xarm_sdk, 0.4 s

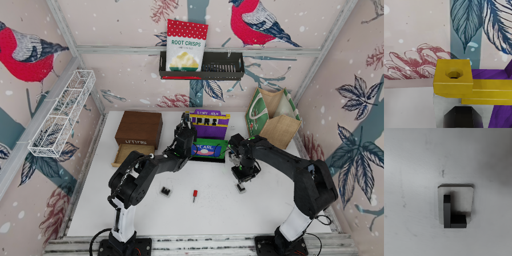R 246 -182 82, -13 -5 -99, 37 -93 0, 22. L 496 68 182, 98 -4 -18, -5 -100 -1, 42. Camera -128 72 919, 63 -3 -78, -2 -100 2
right.set_servo_cartesian([245.5, -182.5, 81.8, 180.0, 8.0, 21.8])
right.set_gripper_position(199)
left.set_servo_cartesian([495.6, 67.6, 181.5, -177.9, -79.8, -4.6])
left.set_gripper_position(382)

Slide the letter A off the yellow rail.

right.set_servo_cartesian([245.4, -182.3, 81.9, 180.0, 8.0, 21.8])
right.set_gripper_position(209)
left.set_servo_cartesian([496.7, 66.9, 188.6, -181.0, -80.8, -1.6])
left.set_gripper_position(384)
